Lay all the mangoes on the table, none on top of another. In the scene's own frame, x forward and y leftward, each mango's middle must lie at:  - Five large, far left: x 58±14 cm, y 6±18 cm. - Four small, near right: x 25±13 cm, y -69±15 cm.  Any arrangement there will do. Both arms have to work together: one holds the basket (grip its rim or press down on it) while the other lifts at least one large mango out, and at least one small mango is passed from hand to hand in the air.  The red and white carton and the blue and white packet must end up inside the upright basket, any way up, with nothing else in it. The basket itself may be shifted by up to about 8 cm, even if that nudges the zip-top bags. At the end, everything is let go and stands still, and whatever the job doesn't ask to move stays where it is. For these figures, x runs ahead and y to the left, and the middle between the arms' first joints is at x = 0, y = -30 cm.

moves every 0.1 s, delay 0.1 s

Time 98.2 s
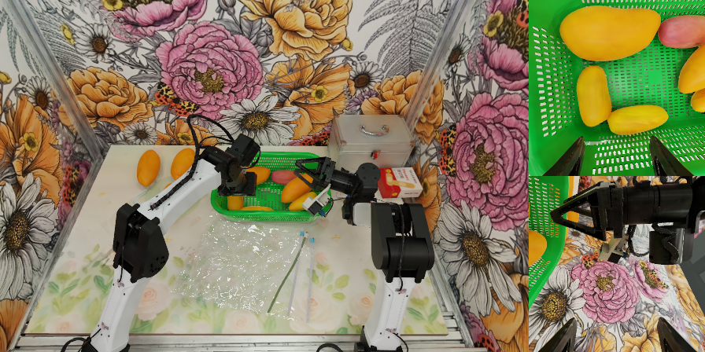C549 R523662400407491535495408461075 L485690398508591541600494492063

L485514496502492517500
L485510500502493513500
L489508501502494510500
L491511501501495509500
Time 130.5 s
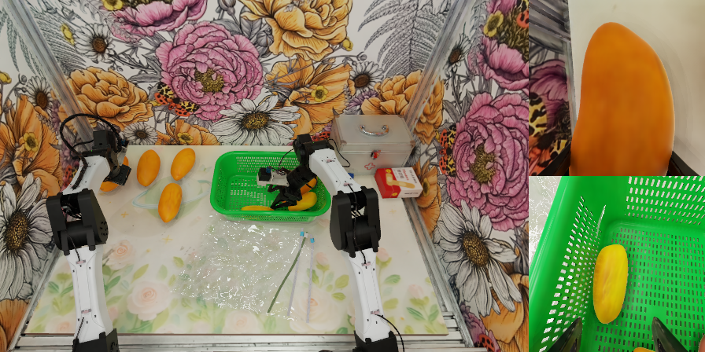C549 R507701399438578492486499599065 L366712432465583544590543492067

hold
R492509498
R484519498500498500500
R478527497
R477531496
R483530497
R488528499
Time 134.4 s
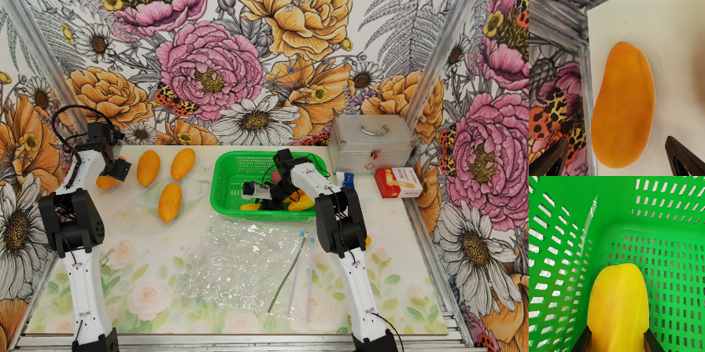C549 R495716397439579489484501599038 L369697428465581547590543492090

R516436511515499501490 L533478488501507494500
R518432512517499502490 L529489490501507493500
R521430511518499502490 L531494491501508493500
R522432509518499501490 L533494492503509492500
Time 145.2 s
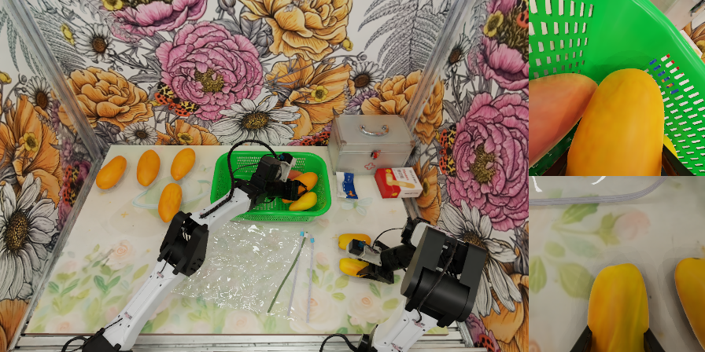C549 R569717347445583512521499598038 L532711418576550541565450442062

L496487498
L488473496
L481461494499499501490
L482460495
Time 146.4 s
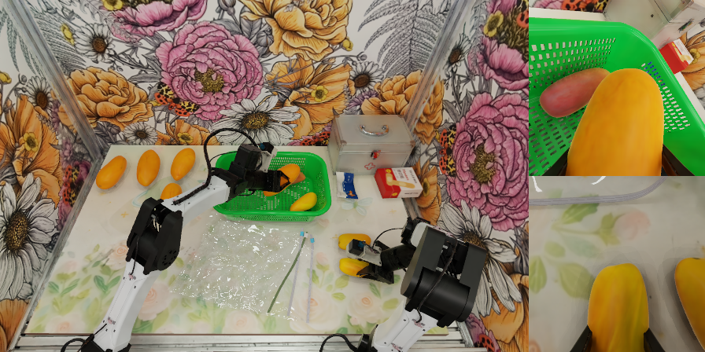C549 R569717347445583512521499598038 L514694413571555544570450449062

L457457497503496500490
L456458496503495500490
L455459496503495500490
L454459495503495500490
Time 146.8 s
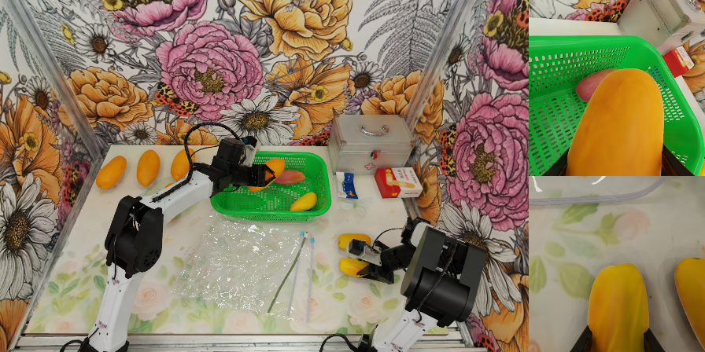C549 R569717347446583512521499598038 L500686412567557548574450455062

L454461495504495500490
L453463494504495501490
L453466494504495501490
L453468493504495501490
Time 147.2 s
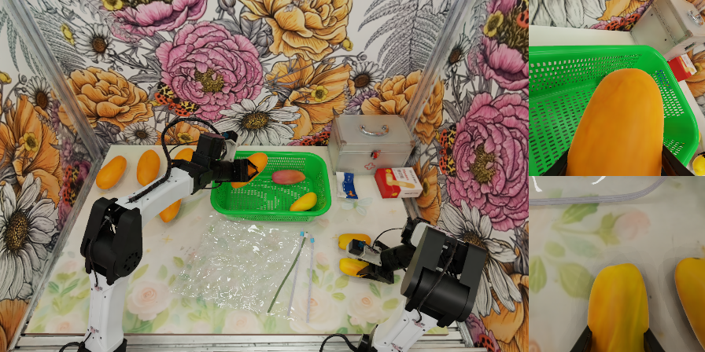C549 R569717347446583512521499598038 L487680411563558552578451461062

L453471492504494500490
L452473492504494500490
R500500500500500500524 L452474492505494500490
R500500500500500500524 L453475493506494500490
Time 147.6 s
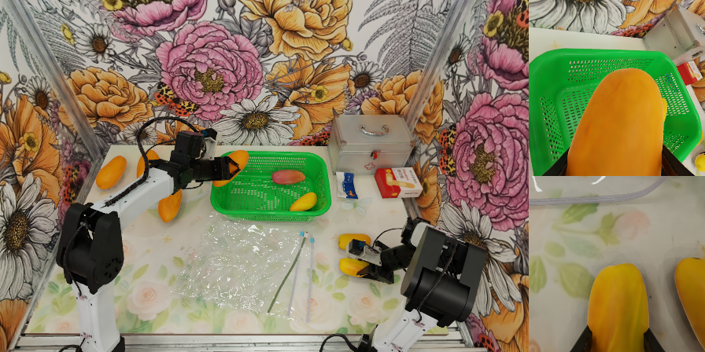C549 R569717347446583512521499598039 L472677410558558557581451467061

R500500500500500500522 L453477492507494500490
L454478492508494499490
R500485499498502498500 L457479494509494499490
R500470499495504496500 L461479495510494499490
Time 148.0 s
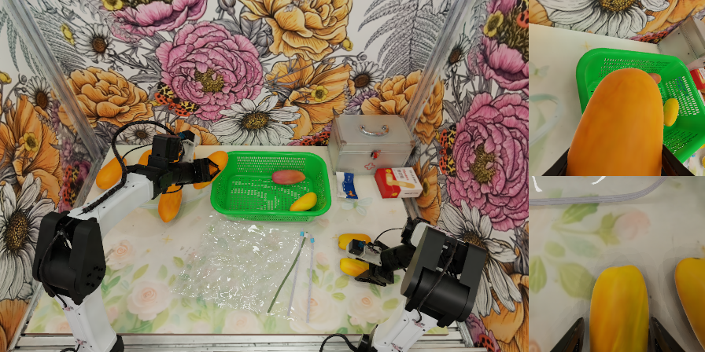C549 R569717347446583511521500598061 L457677407552559562584452475061

R501463499495505495500 L470479497511496499490
R493460506494507491500 L468482496511496499490
R483464507492510489500 L463484496512495498490
R477468514495509487500 L457486495512494498490
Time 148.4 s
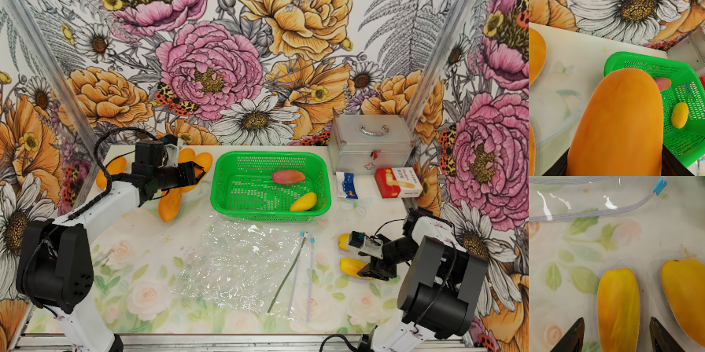C549 R568707347451587510524503597061 L449678405548557566585452479061

R480470522500508486500 L455485496512494498490
R486472532507507485507 L458483497513495498490
R488473537512504484507 L459483497513496498490
R490474542516502484507 L460486496512497499490
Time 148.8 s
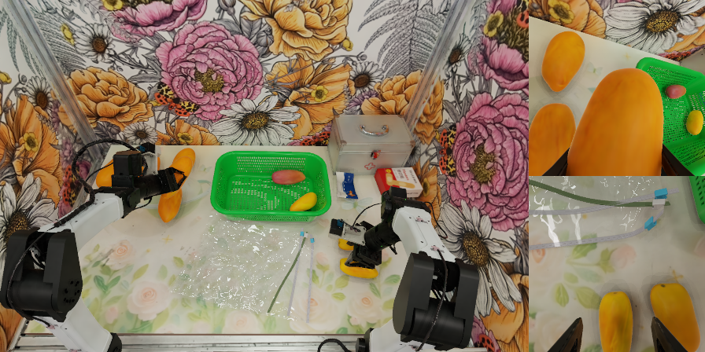C549 R559699352465593509525500597067 L432681404541554574587452487061

R490472548520500484500 L460487497511498499490
R491471551521498484500 L461487497510499499490
R490469553521496484500 L461488497510499500490
R490469553518495484500 L461491496508500500490
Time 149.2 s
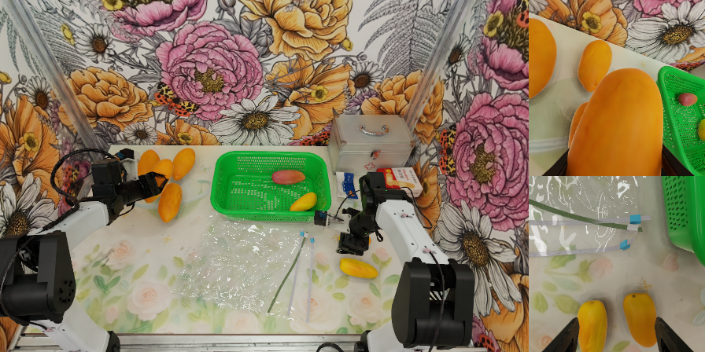C549 R553693362478596520518484597070 L418684403537551578587451491061

R490471553515494484500 L462493496507501500490
R489474551511493483500 L462496497506502501490
R489474547508492483500 L463502498504502501490
R489473543504491483500 L464508499501503501490
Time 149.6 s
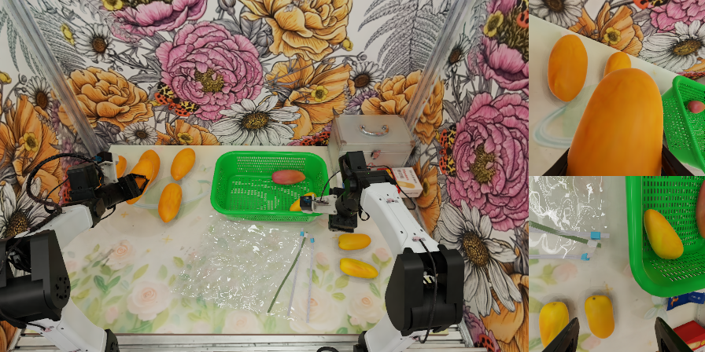C549 R549686374489596527508473596070 L405684402534549581587450494061

R489473540501490483500 L464510499500504501490
R488477538497489483500 L464508501501504501490
R487482535494487482500 L464507501501504501490
R488497532492487482500 L468512500501504501490
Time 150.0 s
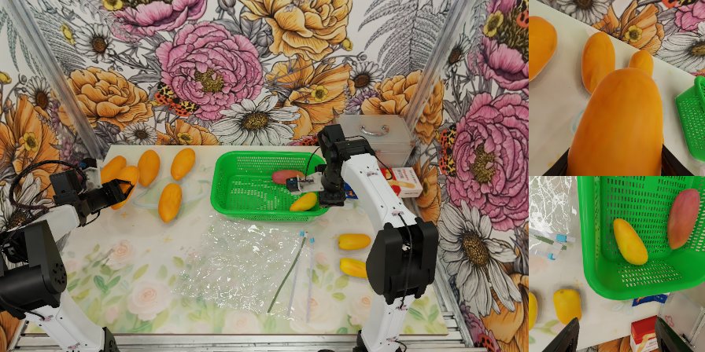C549 R543678388500596527493473596070 L392691402532551580587450497061

R489511528490487482500 L470516500501504501490
R492526521491489484500 L475522500501504501490
R493533518492491486500 L477525501501504501490
R498524510495494490500 L486513502503504501490
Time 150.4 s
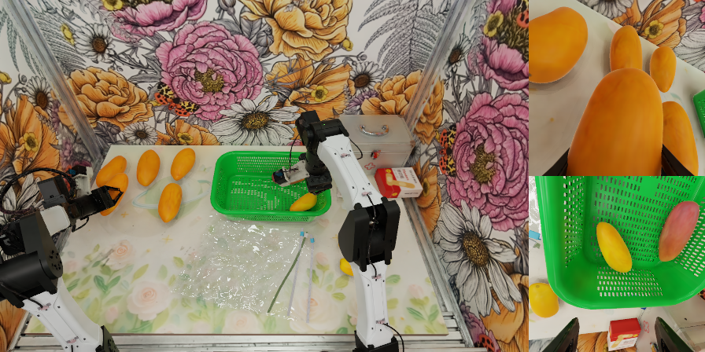C549 R538683398513598518477485596070 L381702401532555577586449500061

R497520513499495493500 L490508503505504501490
R497518514502496495500 L493503505506504502490
R496520516503496495500 L494505505506504502490
R495519515503497496500 L494504504505503501490
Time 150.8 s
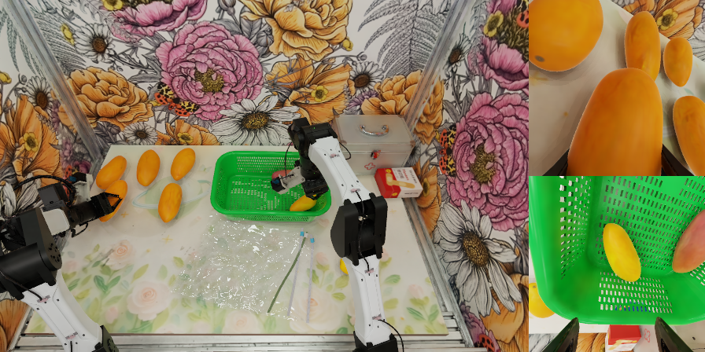C549 R538687399517597515474490596070 L379707401533556576586449500061

R495521515502497497500 L496499503505503501490
R495520515503498497500 L497495503506503501490
R496518514503498497500 L498495502505503501490
R496518513503498497500 L498497501505503501490
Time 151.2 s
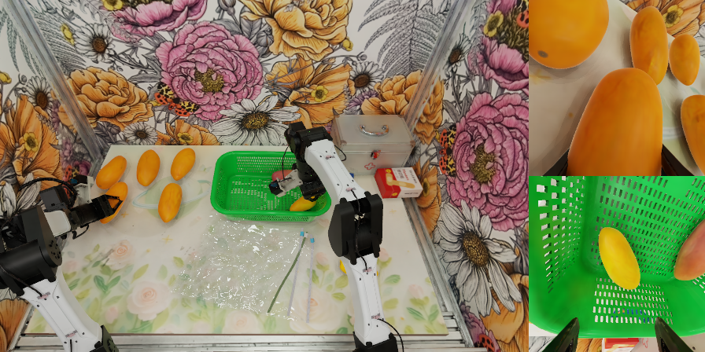C549 R537692401519597515472491596070 L378710401533555577587450499061

R496517513503498498500 L498499500504502500490
R496516513503498498500 L498499500503502500490
R496516513502498498500 L499500499503502500490
R496516513502498498500 L499501498502502500490
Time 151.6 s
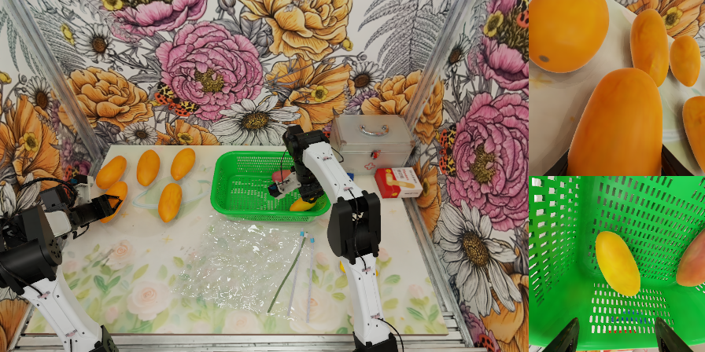C549 R537695402521597515472491595070 L378710402532554578587451498061

R496513511502498498500 L499500498503502500490
R496508511503498499500 L500500498502502499490
R497505510504498499500 L500499497502502499490
R497505510503498499500 L500499497502502499490
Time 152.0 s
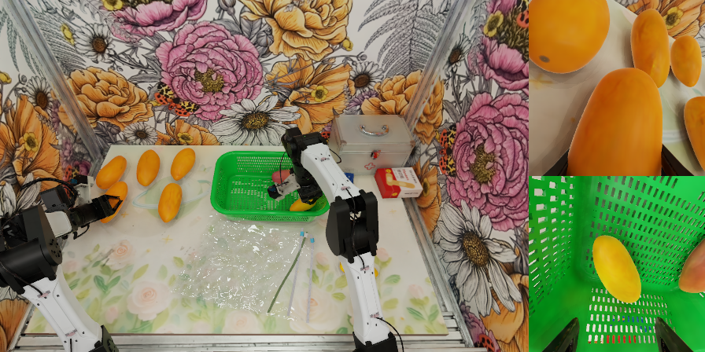C549 R536697402521597515471492595070 L378711402532554578587451498061

R497505509503498499500 L500499497502502499490
R497503509503498499500 L500499497
R497503509503499499500 L501499498
R498503506
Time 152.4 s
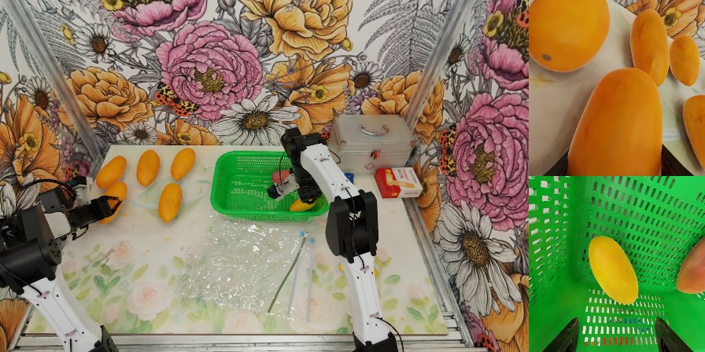C549 R536698403522596516470491595070 L378711402533553578587450497061

R499502504
R500499503
R500497502
R500498501
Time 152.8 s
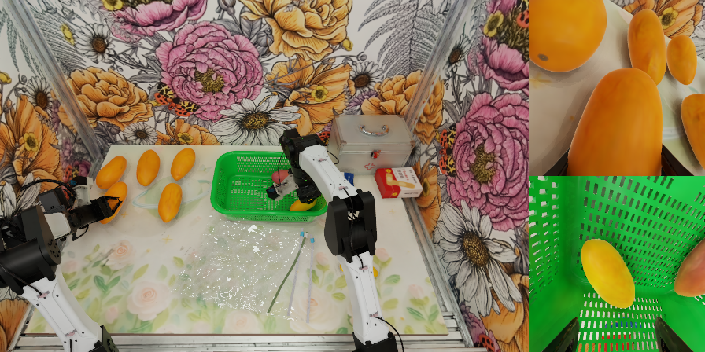C549 R536699404522596517470490595070 L378710402534552578587450496061

R500498500
hold
hold
hold
R501506502498493504500 L499499500500500500529
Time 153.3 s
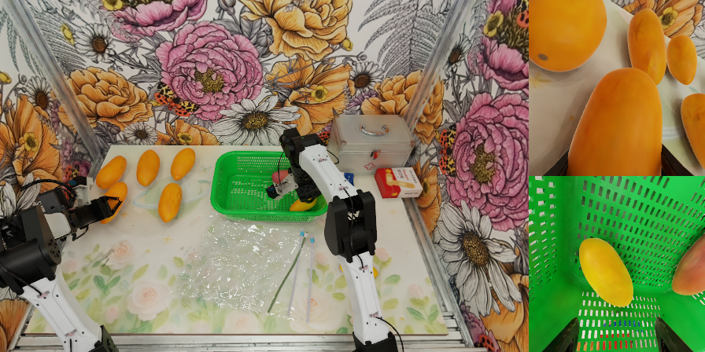C549 R535699405522596518470489595070 L378710401534552578587450496060

R501513505496486508500 L499499500500500500529
R501527507496485509500 L500500500500500500525
R503538508497488508500
R502538506498493506500 L495487494501500502500
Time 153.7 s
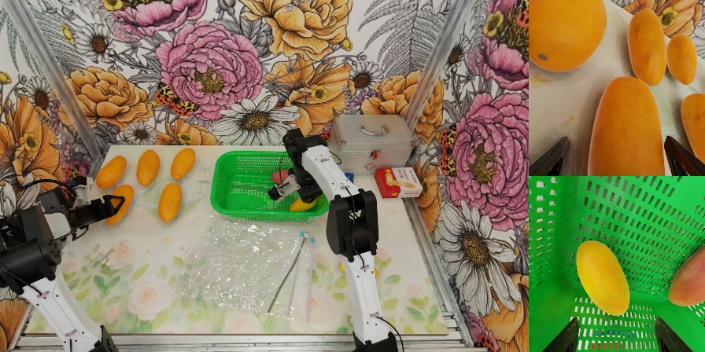C549 R536703406516597517461490591070 L378710401534552578587450496088

R498532507500495505500 L489474488502500505500
R496521507501497504500 L489471486502500505500
R498519505500498503500 L487463487503498506500
R499518503 L490465490502497506500
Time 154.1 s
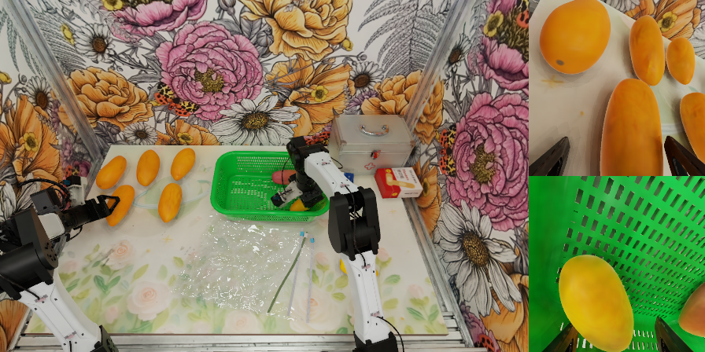C549 R536711408513598518457489589070 L374706399532552579588453496088

R501519501 L492472491501496505500
R501516499498500502481 L492476491499495501500
R500513498498500502481 L491481490498495499500
R500510498498500502489 L492483490497495497500
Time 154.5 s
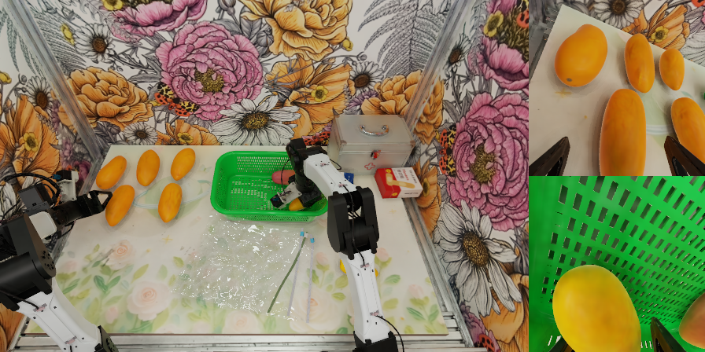C549 R536714409513597518456489589052 L372698397528551581590456496088

R499509498498500502500 L493483492497496497500
R499509497497500502500 L495481494498496497500
R499509497497500502500 L495478497499497497500
R498507498498500502500 L495476498500497497500
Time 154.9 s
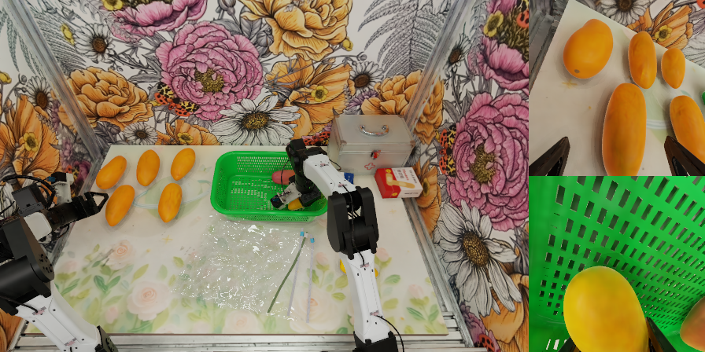C549 R536714409513598518456489589052 L371697394528553580588453500088

R498505499 L494475498500497497500
R498504500 L496477498501497497500
R498504500 L498479499501498498500
R499504499 L499481500
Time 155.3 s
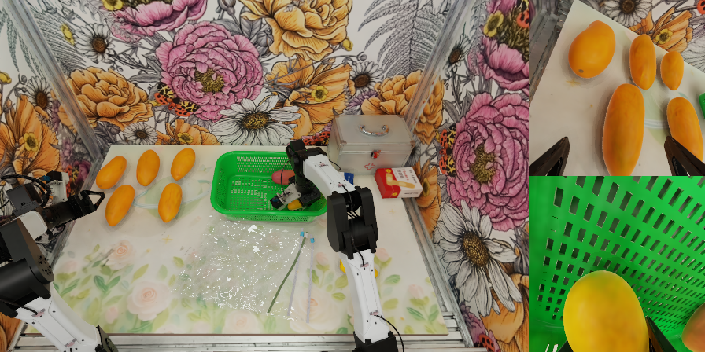C549 R536715409512598518456489589052 L370695393528554580587451503088

R499503499 L499482501
L498482502
R501502499 L498481502
R502502499 L498483502
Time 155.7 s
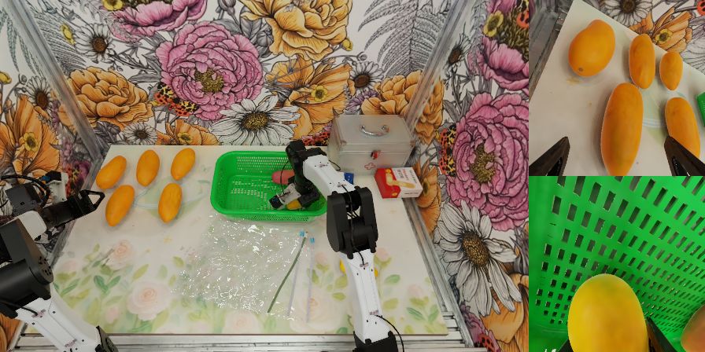C549 R535716409510598518456489589052 L370693393528554580587450503088

R502502499 L499489501
R501502499 L500497500
R501502499 L500503500
R500501499 L500504500
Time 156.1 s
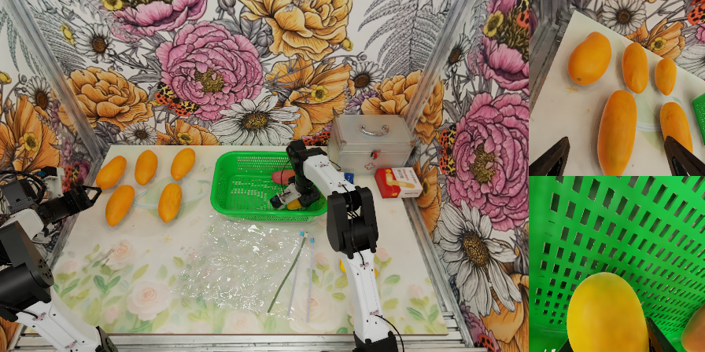C549 R535716409510598518456489589052 L369690394527552581587451503088

R500501499 L500503500
L500503500
L500502500
L500502500
L500502500
L500502500
L500502500
R501500499499501500460 L500502500
R500500499500500500460 L500502500
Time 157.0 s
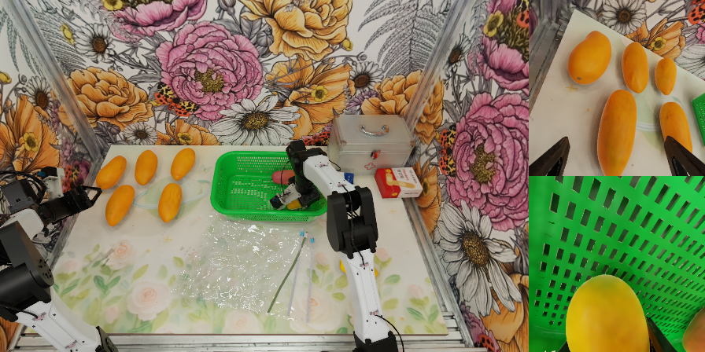C549 R535716409510598517456489589041 L370690393527552581587450503088

R500499499500500500460 L500502500
R500498499500500500460 L500502500
R500491500500501500460 L500502500
R499486499 L500502500
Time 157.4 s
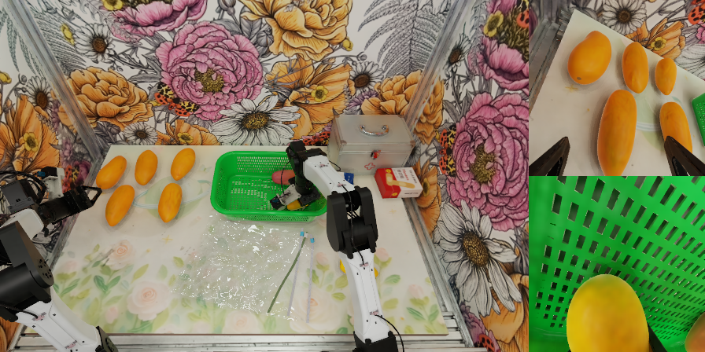C549 R535716409511598517456490589041 L370690393527552581587450503088

R497471497501505502490 L500502500
R495458495503509505490 L500502500
R492444492505515508490 L500502500
R489431488506519511490 L500502500
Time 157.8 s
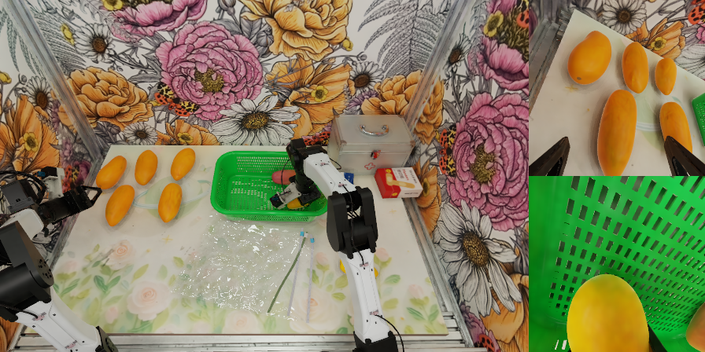C549 R536713406511599513462492592041 L370690393527552581587450503088

R486420487509523514490 L500502500
R489431492509518512490 L500502500
R487435489508518512490
R489442483507519511490 L500502500
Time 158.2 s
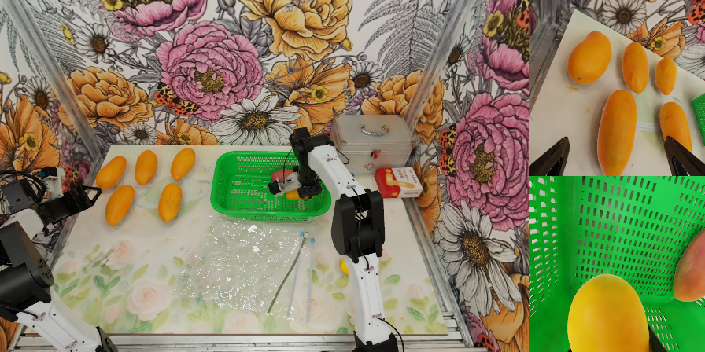C549 R534699404505599516480485597041 L370690393527552581587450503088

R490441476507521512490
R495442468509520510490
R500445463510518508490
R505458461510514504490
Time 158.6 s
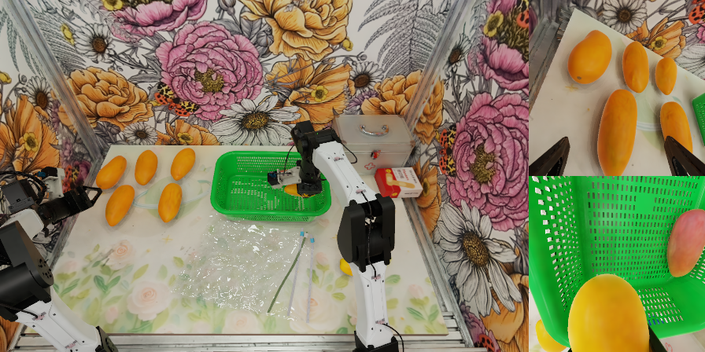C549 R533686394502598518501482598040 L370690393527552581587450503088

R508468464511511501490
R512477467511507498490
R515481470513505496490
R517483472513503495490
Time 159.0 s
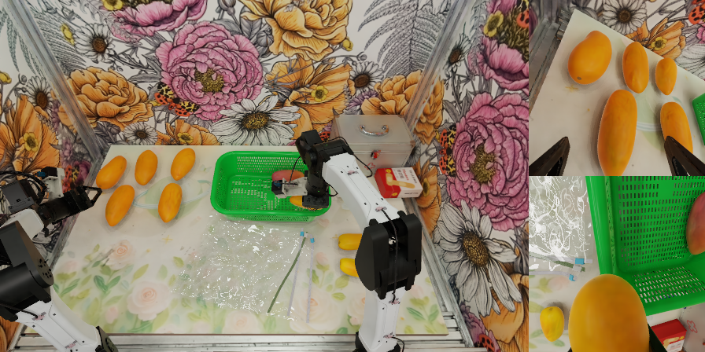C549 R537682379506598520508480598040 L369690394527552581587450503088

R518484472513502495490
R519486474512501496490
R519488473511501496490
R520491473509500497490
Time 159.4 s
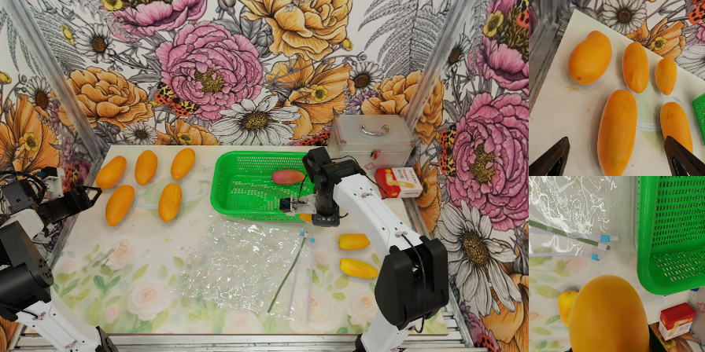C549 R544683366512597523507476597040 L369690394527552581587450503088

R520493473507498497490
R521495473506497497490
R522498473505496498490
R524500473503496498490
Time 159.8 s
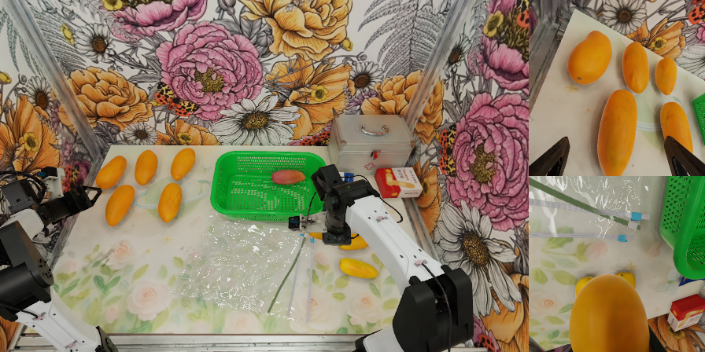C549 R550685355514596523505476597040 L369690394527552581587450503088

R524501473502496499490
R522503473501494500490
R522505471499493500490
R521508470498493501490
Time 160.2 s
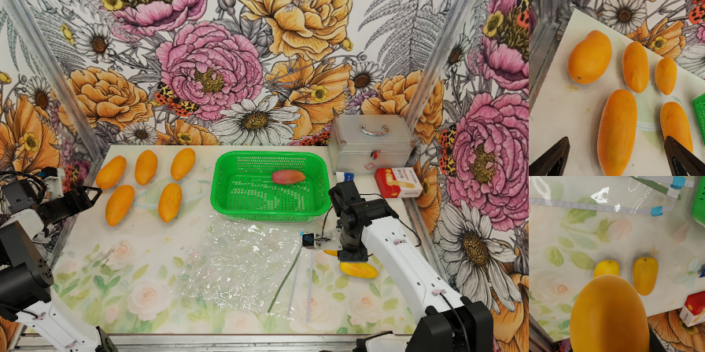C549 R558688346516596521503478598040 L370690393527552581587450503088

R519510470497492501490
R518515471497492501490
R516518472497491501490
R515523475498492502490
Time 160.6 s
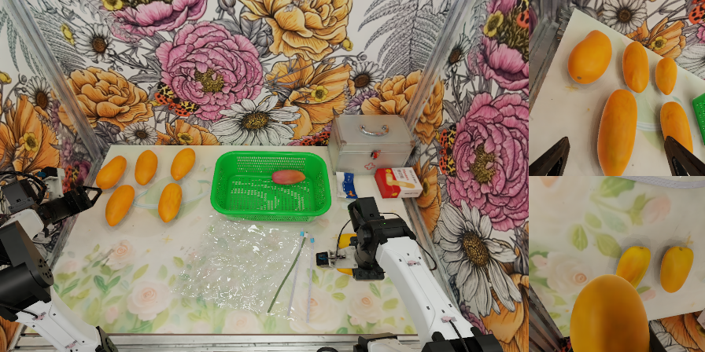C549 R566693336515598515500485599040 L370690393527552581587450503088

R513525479499492502490
R510527486501492502490
R506525494503493501490
R504519501505494501490
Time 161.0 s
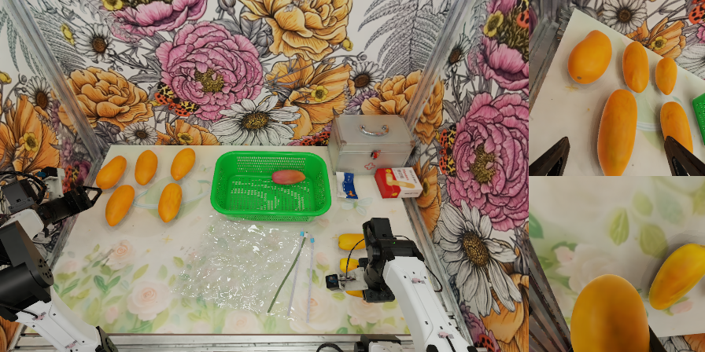C549 R571705326513599507496493600040 L370690393527552581587450503088

R502515505506495501490
R502512508507496501490
R501511508507497501490
R500508508506497500490
